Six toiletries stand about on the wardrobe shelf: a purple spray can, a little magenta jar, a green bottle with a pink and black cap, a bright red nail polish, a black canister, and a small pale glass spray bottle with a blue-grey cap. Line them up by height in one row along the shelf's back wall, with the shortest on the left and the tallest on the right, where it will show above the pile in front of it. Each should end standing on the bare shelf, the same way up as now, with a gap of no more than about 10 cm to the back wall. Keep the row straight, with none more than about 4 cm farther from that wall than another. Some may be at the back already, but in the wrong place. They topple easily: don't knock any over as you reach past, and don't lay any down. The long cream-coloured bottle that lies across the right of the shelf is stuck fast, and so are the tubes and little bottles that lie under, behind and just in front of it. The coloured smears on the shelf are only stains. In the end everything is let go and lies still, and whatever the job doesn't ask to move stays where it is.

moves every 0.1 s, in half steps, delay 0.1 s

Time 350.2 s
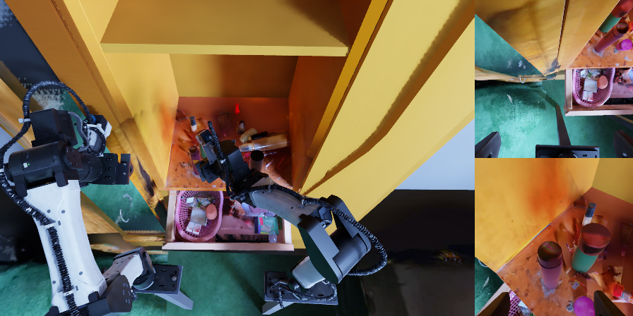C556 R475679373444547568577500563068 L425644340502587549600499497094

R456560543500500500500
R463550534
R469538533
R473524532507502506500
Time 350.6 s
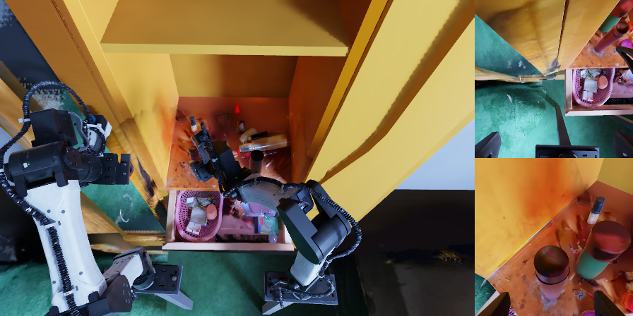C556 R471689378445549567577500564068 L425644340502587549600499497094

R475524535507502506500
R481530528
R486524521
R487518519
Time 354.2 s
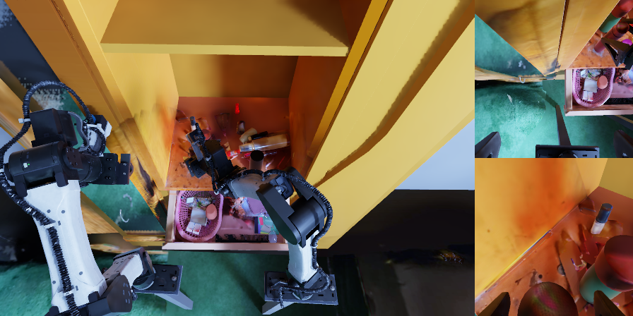C556 R465694385444545570578500563050 L425644340502587549600499497094

R500502500500500500468
R502502500500500500488
R502502500500500500490
R502502499500500500490
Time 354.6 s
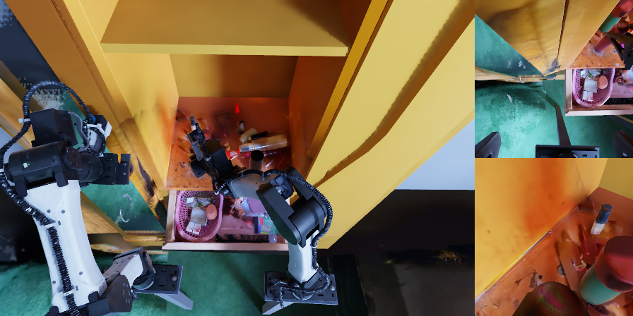C556 R465694385444545570578500563028 L425644340502587549600499497094

R502474499501500502490
R502446499
R508410500505504503490
R516372500509506504490
R535332499512516509490
R529344499516514512490
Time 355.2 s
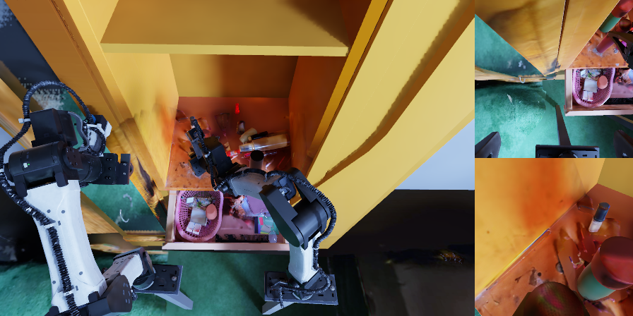C556 R467688385447548570579499561028 L425644340502587549600499497094

R542336496514520512490
R572358508508530508490
R607364519503542505490
R589386514505534505490
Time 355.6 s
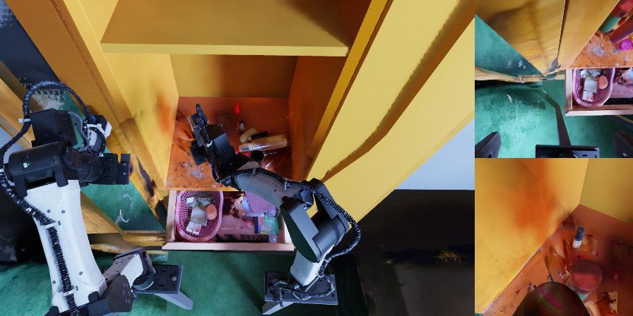C556 R472670386453544577585500552028 L425644340502587549600499497094

R591402523507534506490
R587420524505530505490
R592424529505530503490
R595434542505530503490
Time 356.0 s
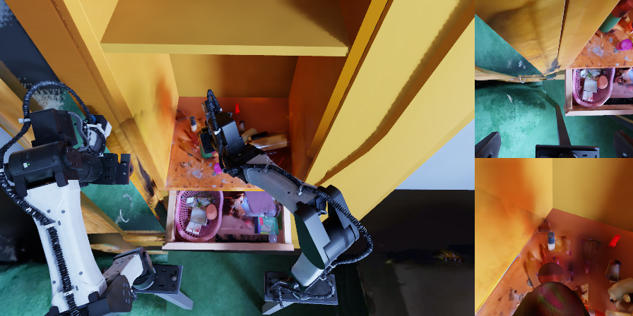C556 R484664392466545582592500538028 L425644340502587549600499497094

R589446549505530503490
R581462553504526501490
R558476539504520501490
R557488543502518500490
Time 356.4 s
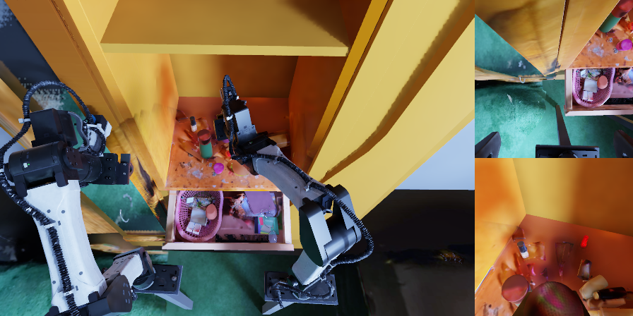C556 R496660400477544587597500525028 L425644340502587549600499497094

R561492546502520500490
R570486559504522501490
R576474567508526502490
R573468570511526505490
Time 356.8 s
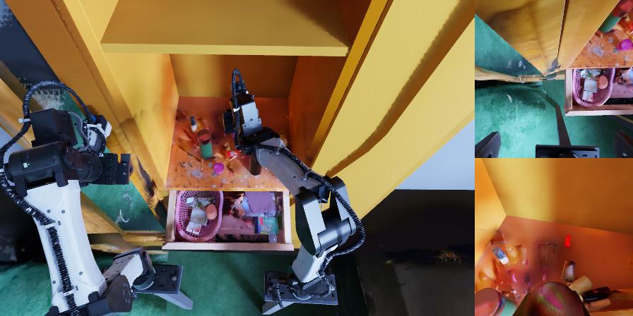C556 R504663408486546588599499516028 L425644340502587549600499497094

R571462569515524506490
R551464550513518505490
R553466550514518503490
R554466557514520503490
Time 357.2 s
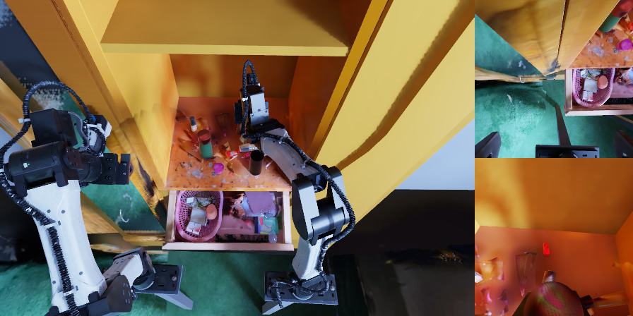C556 R513665417495546589600499506028 L425644340502587549600499497094

R562468567516524504490
R576482568512528503490
R579492565508528502490
R577496563506528501490
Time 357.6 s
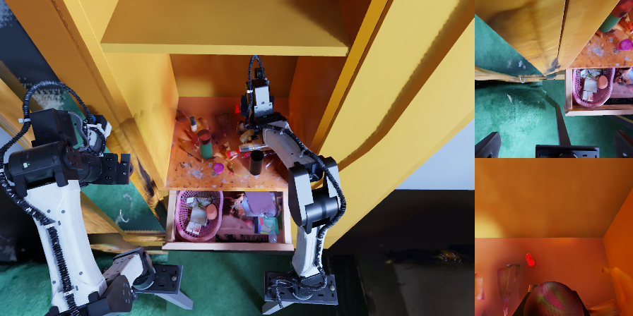C556 R522668427505546589600499495028 L425644340502587549600499497094

R575496562506528501490
R576500560506528500490
R574502558504528499490
R575510556504528499490
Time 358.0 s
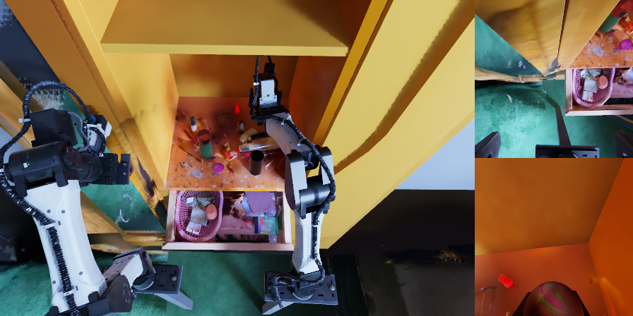C556 R531671437516545588598500482028 L425644340502587549600499497094

R575512554504528501490
R576514552502528500490
R576518552502528500490
R574522550502528499490
